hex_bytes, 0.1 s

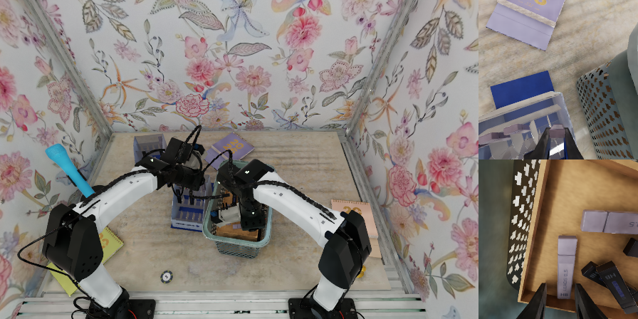R 31 719 330, 4 100 -2, -12 2 99, 28. L -141 735 501, 38 83 40, 88 -18 -44, 13. Camera 884, -1 78 63, 100 1 0

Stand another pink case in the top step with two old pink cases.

800800800800800800B2F7D47FB82C800800800EC8
